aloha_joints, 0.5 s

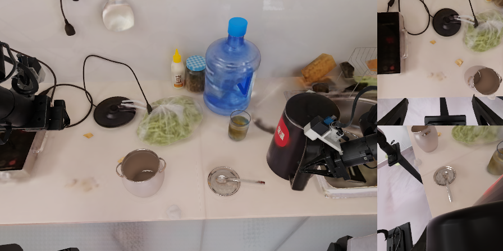R joints -20 83 61 -83 -49 -89, 220 -256 163, 11 77 -63, 90 -34 -26, 20. L joints 12 76 95 -82 8 11, 276 350 292, 48 -3 -88, -1 -100 3, 88. Camera -103 43 725, 64 -2 -77, -3 -100 0
[0.213, 1.325, 1.657, -1.429, 0.139, 0.195, 0.95, -0.353, 1.444, 1.063, -1.453, -0.855, -1.553, 0.22]

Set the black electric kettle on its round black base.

[0.144, 1.136, 1.393, -1.225, 0.423, 0.270, 0.79, -0.205, 1.355, 1.270, -1.568, -0.912, -1.496, 0.00]
